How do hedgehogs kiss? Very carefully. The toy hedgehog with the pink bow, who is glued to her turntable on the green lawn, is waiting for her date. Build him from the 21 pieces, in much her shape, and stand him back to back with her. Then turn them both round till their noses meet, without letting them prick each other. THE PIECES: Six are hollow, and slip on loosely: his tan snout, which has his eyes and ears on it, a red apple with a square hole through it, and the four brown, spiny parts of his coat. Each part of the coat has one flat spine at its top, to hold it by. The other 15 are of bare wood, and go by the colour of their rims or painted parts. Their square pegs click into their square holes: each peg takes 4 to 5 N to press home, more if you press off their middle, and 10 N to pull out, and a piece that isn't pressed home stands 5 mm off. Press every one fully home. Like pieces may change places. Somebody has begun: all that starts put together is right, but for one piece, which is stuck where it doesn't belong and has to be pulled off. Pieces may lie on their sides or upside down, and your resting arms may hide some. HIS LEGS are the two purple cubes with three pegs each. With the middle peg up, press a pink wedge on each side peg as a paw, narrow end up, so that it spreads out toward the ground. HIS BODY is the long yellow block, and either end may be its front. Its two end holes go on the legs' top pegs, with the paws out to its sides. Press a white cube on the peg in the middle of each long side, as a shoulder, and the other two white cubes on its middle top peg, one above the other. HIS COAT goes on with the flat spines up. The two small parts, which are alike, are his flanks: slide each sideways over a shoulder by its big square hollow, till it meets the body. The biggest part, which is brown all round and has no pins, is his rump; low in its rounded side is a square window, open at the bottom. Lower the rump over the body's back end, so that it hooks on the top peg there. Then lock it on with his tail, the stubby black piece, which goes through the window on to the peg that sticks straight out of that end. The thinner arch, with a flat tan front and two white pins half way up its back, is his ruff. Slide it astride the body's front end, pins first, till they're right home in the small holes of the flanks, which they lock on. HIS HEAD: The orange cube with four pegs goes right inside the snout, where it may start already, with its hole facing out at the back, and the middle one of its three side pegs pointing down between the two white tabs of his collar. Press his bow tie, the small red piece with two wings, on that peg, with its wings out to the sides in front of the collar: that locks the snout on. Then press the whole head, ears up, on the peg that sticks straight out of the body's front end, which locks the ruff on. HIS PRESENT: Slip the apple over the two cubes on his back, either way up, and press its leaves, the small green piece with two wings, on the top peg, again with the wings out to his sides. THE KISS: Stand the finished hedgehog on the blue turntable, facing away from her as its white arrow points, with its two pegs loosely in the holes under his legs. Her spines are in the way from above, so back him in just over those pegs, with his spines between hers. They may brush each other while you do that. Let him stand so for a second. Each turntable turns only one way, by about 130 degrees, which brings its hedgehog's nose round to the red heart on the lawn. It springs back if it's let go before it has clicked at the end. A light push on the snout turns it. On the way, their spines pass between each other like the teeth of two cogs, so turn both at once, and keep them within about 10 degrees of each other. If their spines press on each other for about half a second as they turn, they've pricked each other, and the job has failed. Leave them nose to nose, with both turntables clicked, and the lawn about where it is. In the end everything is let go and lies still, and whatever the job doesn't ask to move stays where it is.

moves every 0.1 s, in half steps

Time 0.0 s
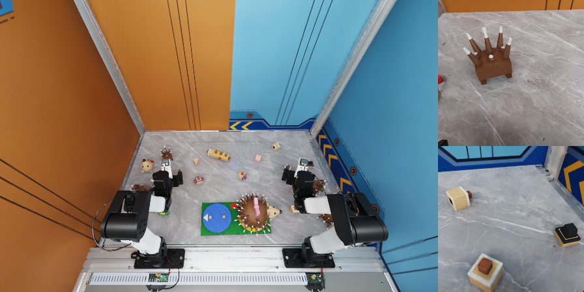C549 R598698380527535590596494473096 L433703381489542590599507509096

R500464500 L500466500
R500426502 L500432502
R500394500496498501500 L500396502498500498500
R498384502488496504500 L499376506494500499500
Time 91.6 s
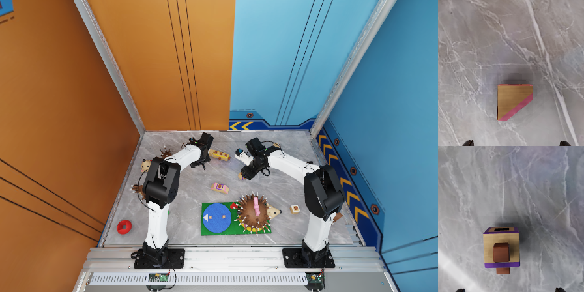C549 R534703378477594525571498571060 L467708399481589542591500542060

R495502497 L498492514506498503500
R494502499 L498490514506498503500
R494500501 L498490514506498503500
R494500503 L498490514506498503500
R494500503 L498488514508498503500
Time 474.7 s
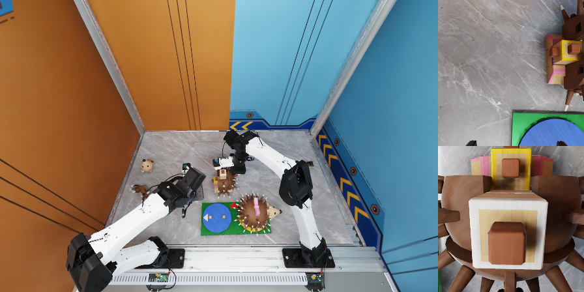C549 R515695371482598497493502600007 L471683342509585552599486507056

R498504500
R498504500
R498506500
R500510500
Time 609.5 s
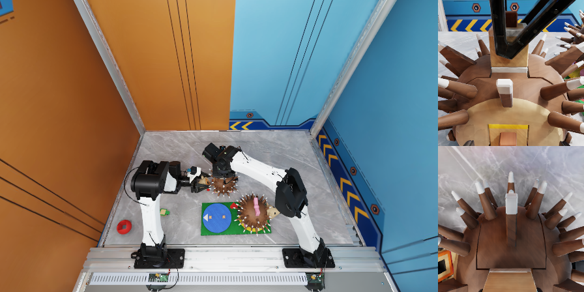C549 R502695371498594535600500505031 L487708368600508505505501400059

L497512505494494503490
L497512505494496503490
L497512505494496503490
L497512505494496503490
L497512505492496503490
L497512505492496503490
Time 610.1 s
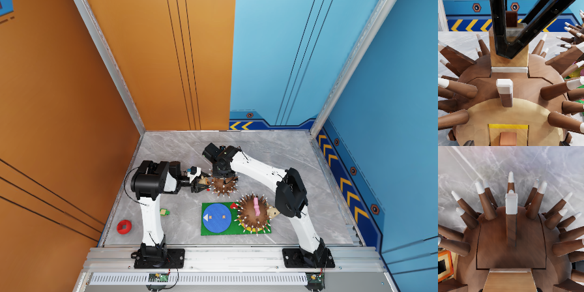C549 R502695371498594535600500505031 L487708368600508505505501400059

R501516490494500499490 L506506501494498515490
R502532482489498495490 L516502500496500527490
R503546475485498494490 L524496497499502538490
R504562467479498493490 L531492490504508542490
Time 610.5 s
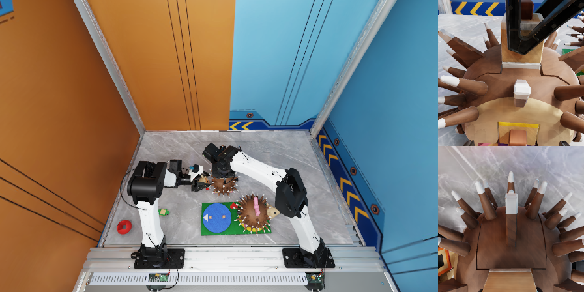C549 R502695371498594535600500505031 L487708369598519508508499400059

R505576459474496489490 L538486481504514542490
R505590451468496488490 L536482481503516540490
R494588452469496492490 L539476479505518524490
R494588452471496492490 L538474481507516509490
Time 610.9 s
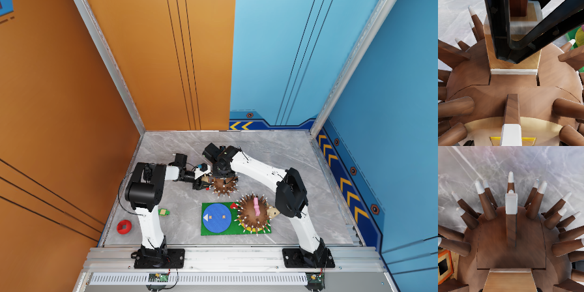C549 R502695371498594535600500505031 L489708369591540505505500400059

R496588452471496492490 L536472483506516497490
R496588452471496492490 L536472483505514491490
R496588452471496492490 L536470485505514489490
R496588452471496492490 L537468487505514489490
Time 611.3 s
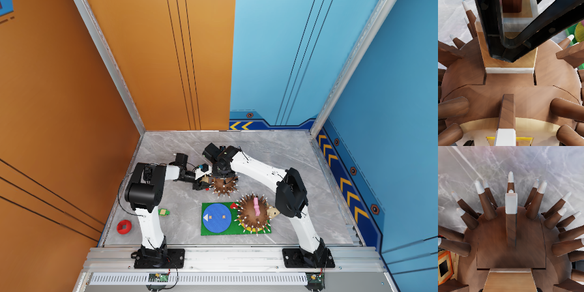C549 R502695371498594535600500505031 L489708368590544504505501400059

R496588452471496492490 L537468487505514489490
R496588452471496492490 L537468487505514489490
R496588452471496492490 L537466487507514489490
R496588452469496492490 L537466487507514489490
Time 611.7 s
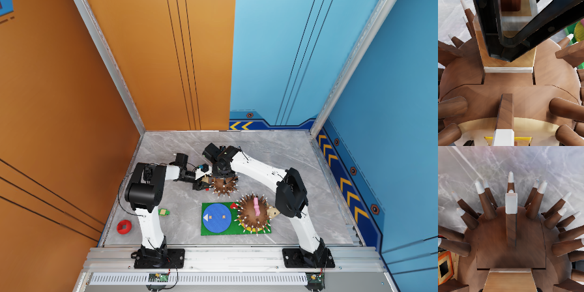C549 R502695371498594535600500505031 L490709368590544504505500400059

R496586452471496492490 L535468489507514489490
R496588452471496492490 L535468489506514487490
R496588452471496492490 L535468489506514487490
R496588452471496492490 L535468489506512487490
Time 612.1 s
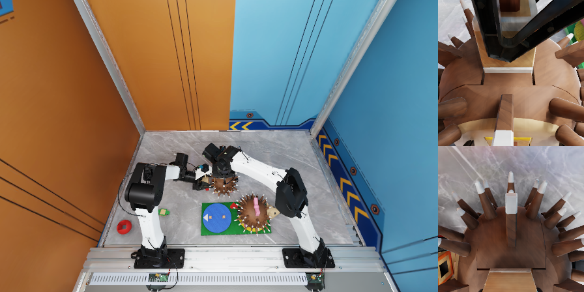C549 R502695371498594535600500505031 L490709368590544504504501400059

R500500500500500500490 L500500500500500500490
hold
R500504498
R500504498 L504496499
R500504498 L502496502
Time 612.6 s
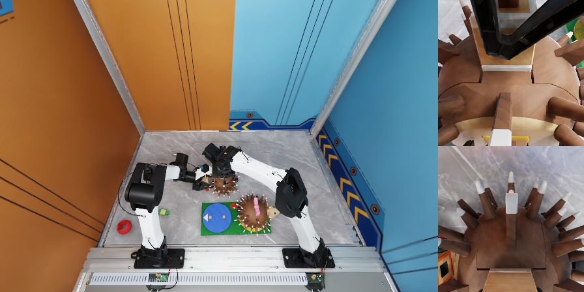C549 R502695371498594535600500505031 L489709367589545504504500400059

R500504498 L502496502
R500504498 L502496502
R500504498 L500498500500500500490
R500504498 L500500500
R500504498
R500504498
R500504498
R500504498
R500504498
R500504498
R500504498
R500504498
R500504498
R500504498
R500504498
R500504498
R500504498
R500504498
hold
R500502500
R500500500
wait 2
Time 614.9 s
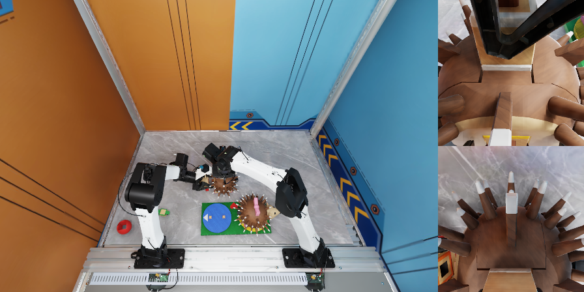C549 R502695371498594535600500505031 L489709367589545504504500400059

hold
hold
hold
R501514494496500499490 L504496499500502498490
R500526488492498497490 L508492497498504498490
R498526488492498497490 L512490496499504496490
R498526488492498497490 L512490498
R498524488492498499490 L512490498
R498524488492498499490 L510490499
R498526488492498499490 L510490499
R498526488492498499490 L510490499
R498526488492498497490 L510490499
R498526488492498497490 L512490498
R498526488492498499490 L510490499
R498526488492498499490 L510490499
R498526488492498497490 L510490499
R498526488492498499490 L510490499
R498526488492498499490 L510490499
R498526488492498499490 L510490499
R498524488492498499490 L508494499
R498526488492498497490 L502498500500500500490
R498526488492498499490 L500500500
R498526488492498499490
R498526488492498499490
R498526488492498499490
R498526488492498497490
R498526488492498499490
R498524488492498499490
R498524488492498499490
R498526488492498499490
R498526488492498499490
R498526488492498499490
R498526488492498497490
R498526488492498499490
R498526488492498499490
R498524488492498499490
R499518490494500499490
R500506498498500500490
R500500500500500500490
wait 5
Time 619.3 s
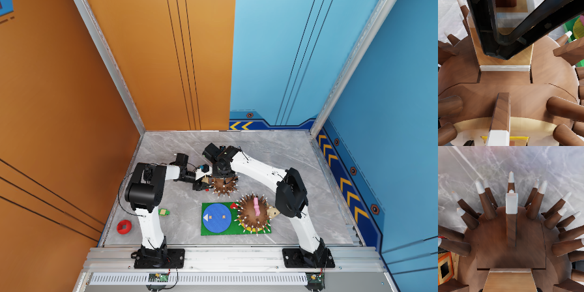C549 R502695371498594535600500505031 L490709367589545504504500400059

L500500500500500500514
L500500500500500500512
L500500500500500500511
hold
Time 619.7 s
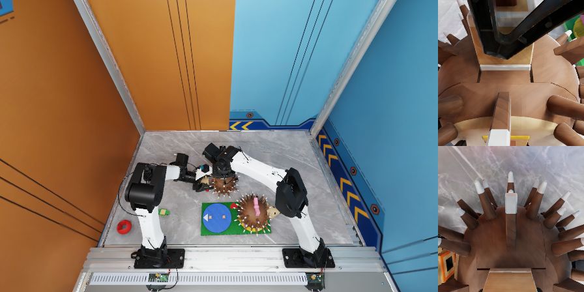C549 R503695371498594535600500505031 L490709367589545504504500400070

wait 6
L494500503500500486500
L490502503500498472500
L487502506500498458500
L483504508501498449500
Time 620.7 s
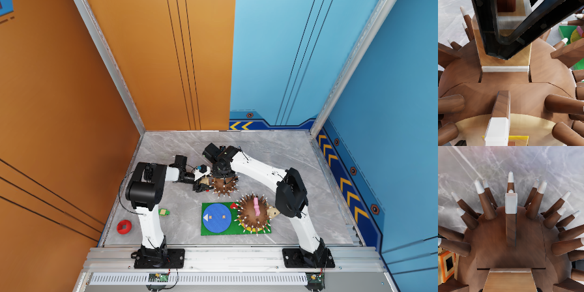C549 R503695371498594535600500505031 L490709367594534504504500400070

L477506511501496449500
L475504511501496451500
L476504513502494467500
L476502517502494482500
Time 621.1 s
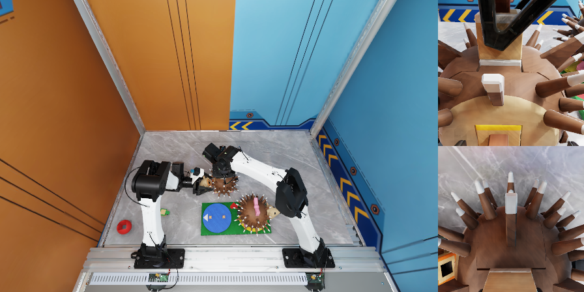C549 R503695371498594535600500505031 L489709366599511502502498400070

L481496521505492493460
L480504519502490500460
L478516517496488503460
L478522513494488503460
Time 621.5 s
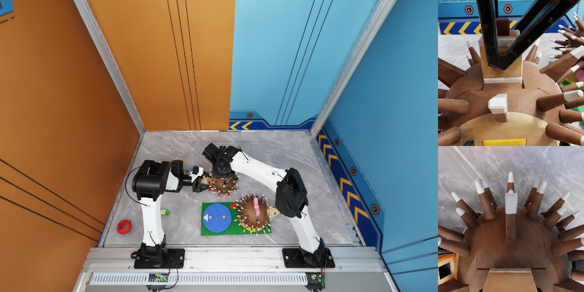C549 R503695371498594535600500505031 L490706367600508501500502400060

L478524513495488505460
L478524513495488505490
L478524513495488505490
L478524513495488505490
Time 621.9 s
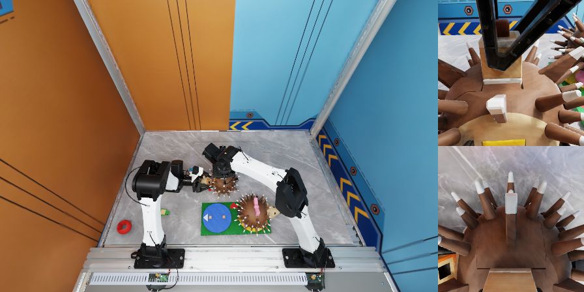C549 R503695371498594535600500505031 L490706367600508500500502400060

L478524513495488505490
L478524513495488505490
L478524515495488505490
L478524515495486505490
L482524513495488505490
L485524510495490505490
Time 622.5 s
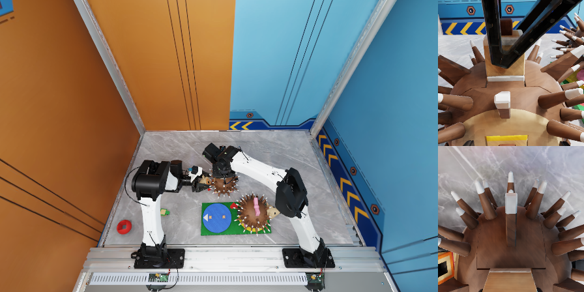C549 R503695371498594535600500505031 L489706367600507501501502400059

L485524510495490505490
L485524510495490505490
L485524510495490505490
L485524510495490505490
L485524510495490505490
L485522510495490505490
L485524510495490505490
L487520510495490505490
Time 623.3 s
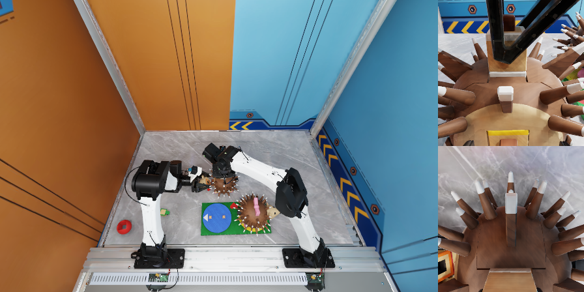C549 R503695371498594535600500505031 L488707368600508502502501400059

L491518507497492505490
L491518507497492505490
L491518507497492505490
L491518507497492505490
L491518507497492505490
L491516507497492505490
L493516507497492505490
L493514507497492505490
L493514507497492505490
L493516507497492505490
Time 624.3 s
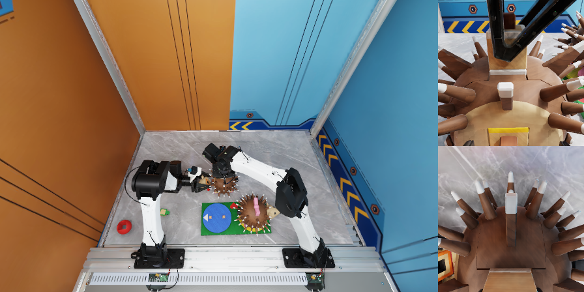C549 R503695371498594535600500505031 L488707368600507502502501400059

L493516507497492505490
L493516507497492505490
L495516507495492505490
L495516507495492505490
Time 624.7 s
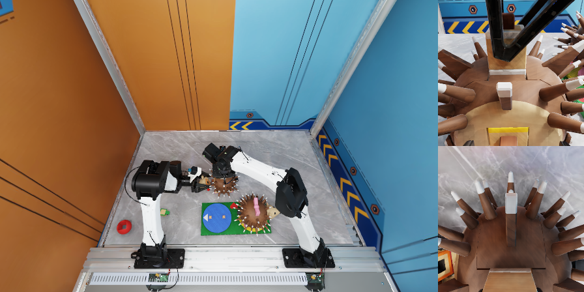C549 R503695371498594535600500505031 L488707368600507503502502400059

L495516509495492505490
L495516509495492505490
L493516509495492505527
L495514507495494505527
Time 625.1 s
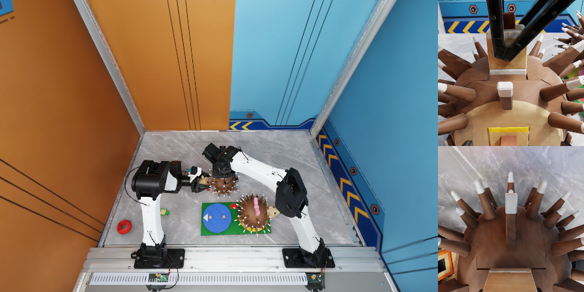C549 R503695371498594535600500505031 L487708368600508503503501400073

L495514507495494505523
L495512507497494505500
L497510508499494504500
L497508508498494502500
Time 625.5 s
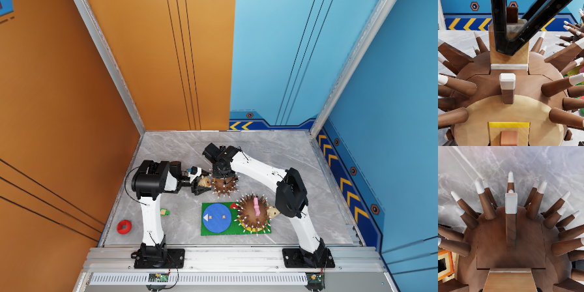C549 R503695371498594535600500505031 L487708368600508504504500400085

L487486506504498501500
L476464505508502499500
L470456504508502499500
L470444504510504497500
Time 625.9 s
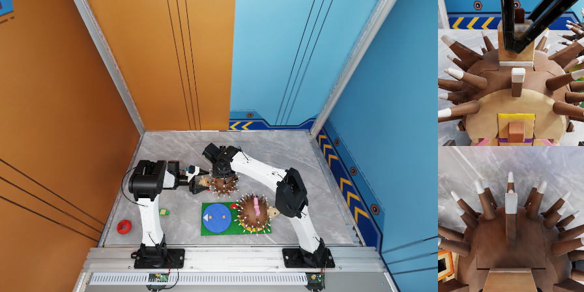C549 R503695371498594535600500505031 L484707369599509505505501400085

L475452493506504497500
L478462485501504496500
L477466483
L478462485
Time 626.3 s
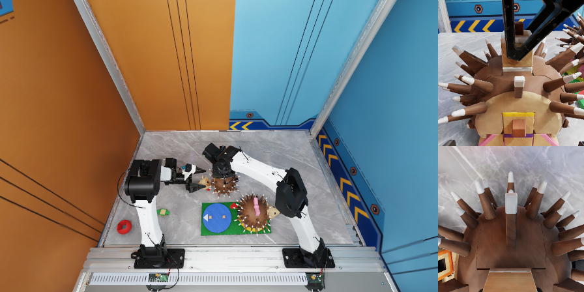C549 R503695371498594535600500505031 L481704369599509505504502400085

L478458487
L477462483497504496500
L479474479477502495500
L480482474459500493500
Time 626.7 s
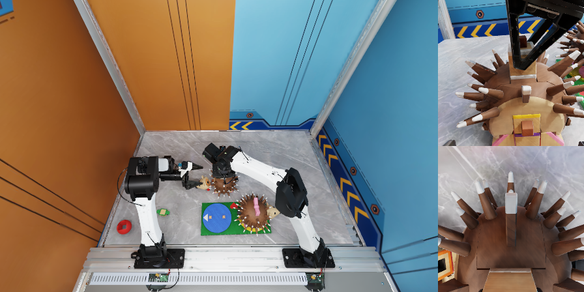C549 R503695371498594535600500505031 L476700371599509504503506400085

L484482472445498493500
L485476476441496494500
L473494477453492498500
L461514477466490503500
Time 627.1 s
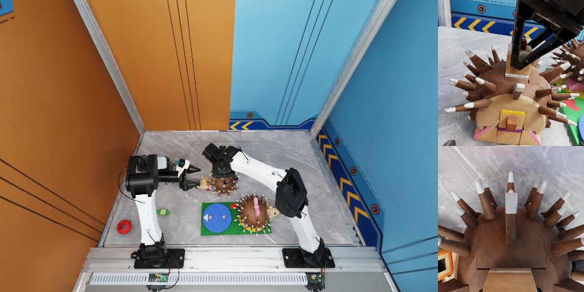C549 R503695371498594535600500505031 L473699369600508505506486401085

L465520481476492503500
L471532478491494507506
L481536478503498510506
L483538478510498511500
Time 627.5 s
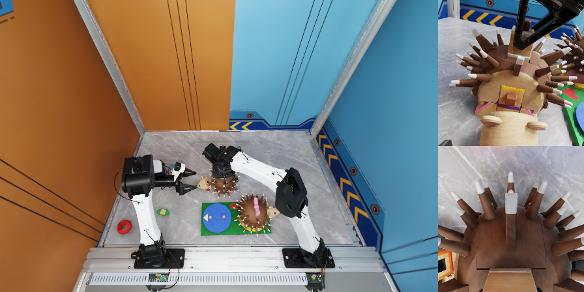C549 R503695371498594535600500505031 L468704366599510510511484402090

L482526488514498510500
L483520492515498510500
L485514494515498510500
L485510494515498510500
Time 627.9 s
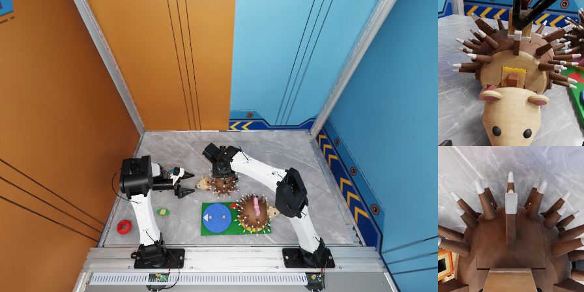C549 R503695371498594535600500505031 L466708365598512512514490401090

L485506494515498510500
L485502496515498510500
L485500496515498510500
L490496497513498508500
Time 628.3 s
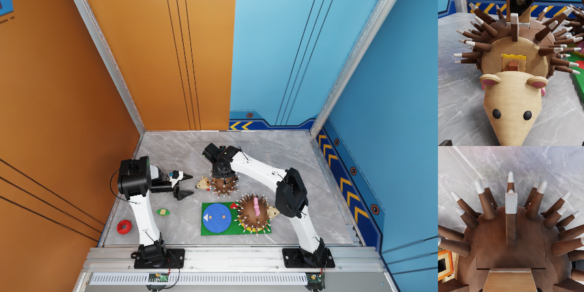C549 R503695371498594535600500505031 L464711364598515515516498401090

L494492499511500507500
L496488499507500505500
L496486499
L498486498
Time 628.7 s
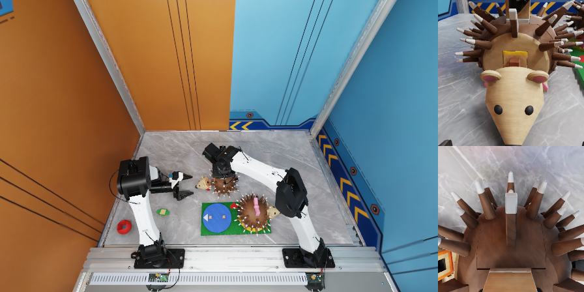C549 R503695371498594535600500505031 L463712365597515516516502401090

L497484496
L497484496
L497484496
L497484496
L497484496
L497484496
L497484496
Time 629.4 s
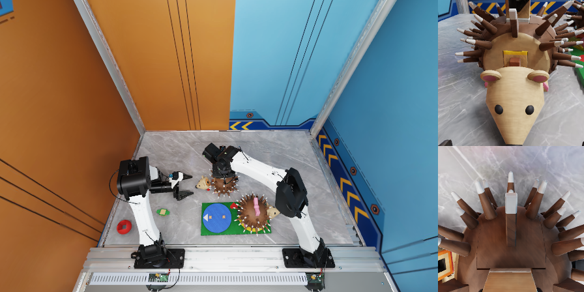C549 R503695371498594535600500505031 L463712365597515516516502401090

L497484496
L499486496
L499492494
L501498494
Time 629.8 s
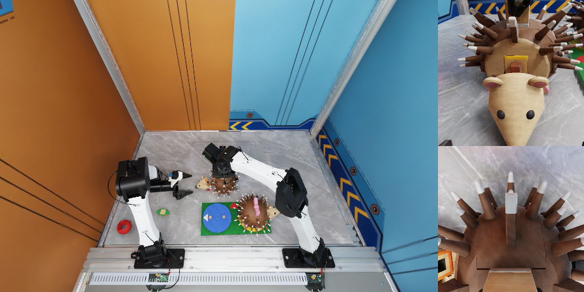C549 R503695371498594535600500505031 L463710365597517517516504401090

L501502494
L501502496
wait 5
L523504503494504503500
L544508510491506507500
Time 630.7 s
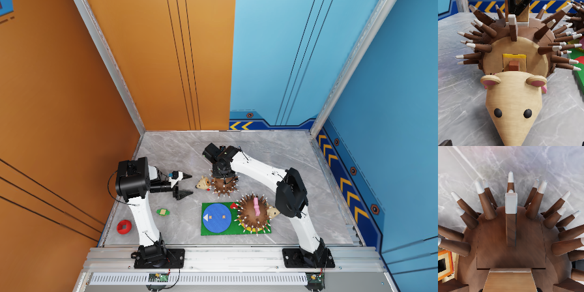C549 R503695371498594535600500505031 L464710364597517516516501401090

L556510515495506507500
L561508522501504506500
L550510528
L539508533506498501500
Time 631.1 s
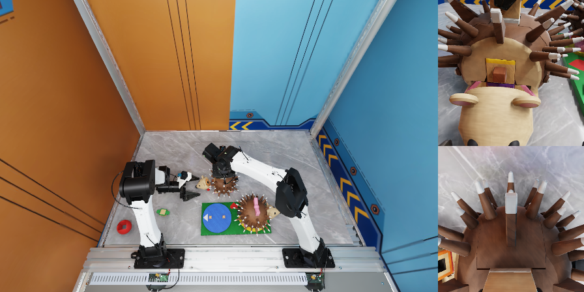C549 R503695371498594535600500505031 L473713363597521511513495401090

L533502536510498501500
L525496533512498500500
L522496527512498500500
L521496523512498500500
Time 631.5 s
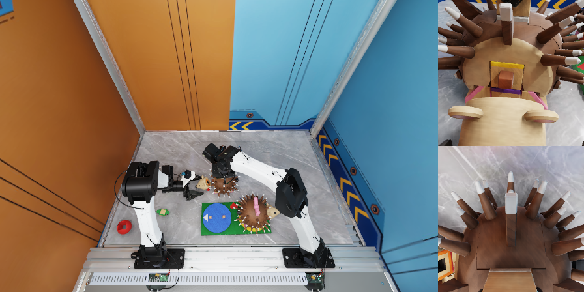C549 R503695371498594535600500505031 L476714365597521512514495401090

L523494521512500500500
L523494519512500500500
L523496519512500500500
L520498515510500501500
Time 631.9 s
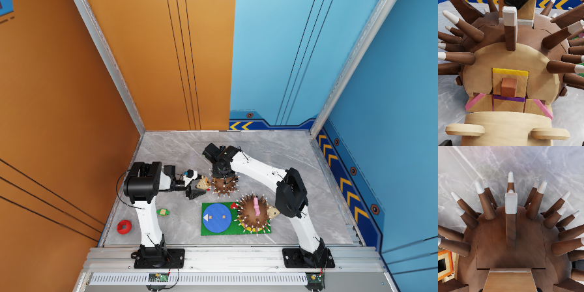C549 R503695371498594535600500505031 L479714366597521513514495401090

L516498514510502501500
L510498513510502499500
L508498511508502499500
L508498511510502499500
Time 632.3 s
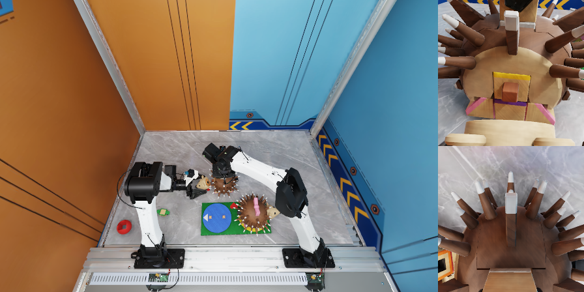C549 R503695371498594535600500505031 L480714366597521513514496401090

L508500511510502499500
L507500509510502501500
L507500509508502501500
L507500507508502499500
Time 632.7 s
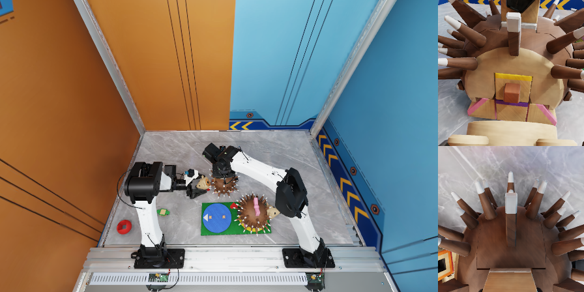C549 R503695371498594535600500505031 L480714367597521514515496401090

L507500507508502499500
L507500507508502499500
L507500507508502499500
L507502507508502501500
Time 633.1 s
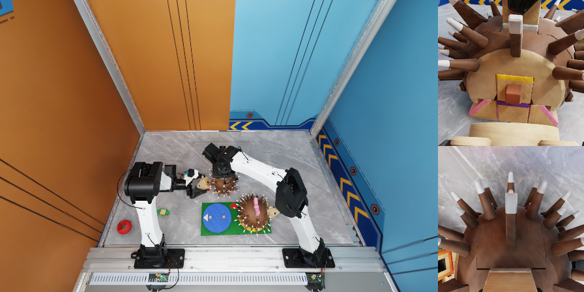C549 R503695371498594535600500505031 L480713367597521514515497401090

L507502505506502499500
L506502503506502499500
L506502503506502499500
L506504503
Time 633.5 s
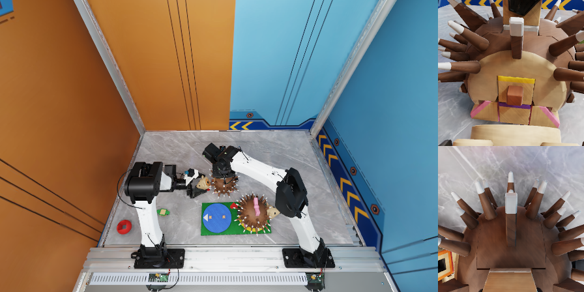C549 R503695371498594535600500505031 L480713367597521514515498401090

L506504501
L506504501
L506504501
L506504501
L506504501
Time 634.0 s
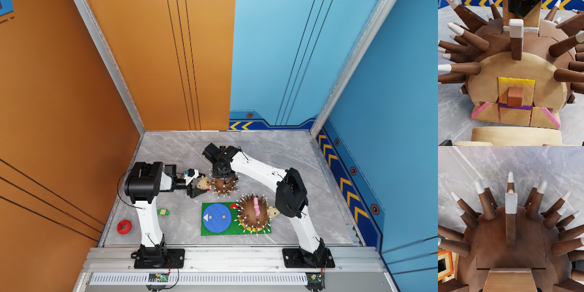C549 R503695371498594535600500505031 L480713367597520514515499401090

L504506501
L504506501
L502506502
L504506501
L504506501
L504508501
L504508501
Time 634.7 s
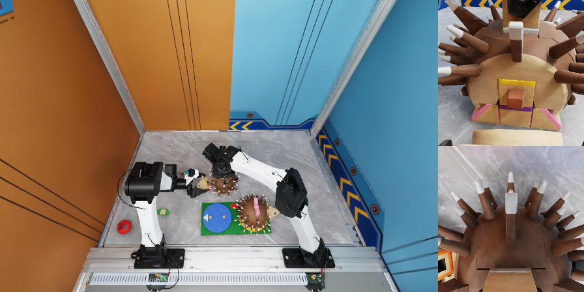C549 R503695371498594535600500505031 L480713368597520514514499401090

L504508501
L504508499
L504508499
L504508499
L504508499
L504508499
L504508499
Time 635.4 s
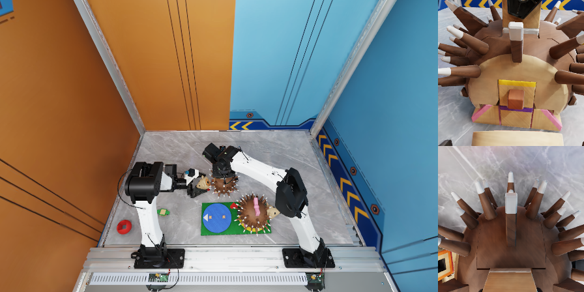C549 R503695371498594535600500505031 L481713368597520514514500401090

L502508500
L502504500
hold
hold
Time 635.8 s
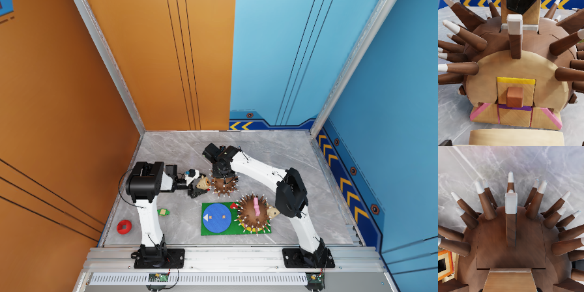C549 R503695371498594535600500505031 L481714368597520514514500401090

hold
hold
L500500500500500500460
L500500500500500500460
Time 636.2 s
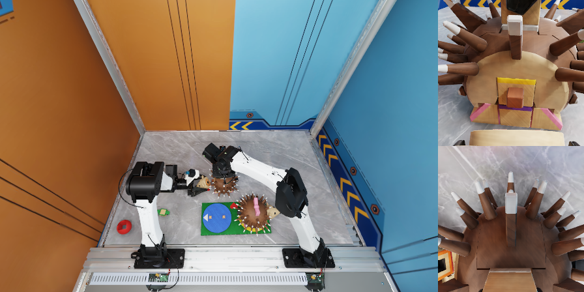C549 R503695371498594535600500505031 L481714368597520514514500401072

L500500500500500500460
L500500500500500500460
L500500500500500500460
L500500500500500500460
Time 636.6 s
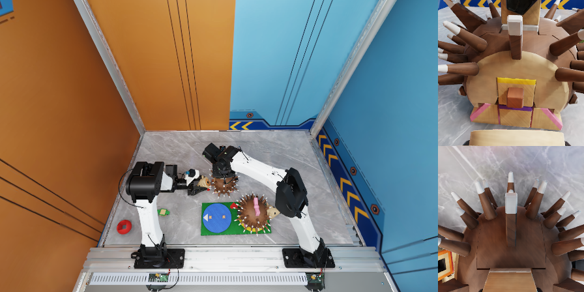C549 R503695371498594535600500505031 L481714368597520514514500401060

L500464502
L501428504502500502490
L499418504500500514490
L499418506500500526490
L484446504495498539490
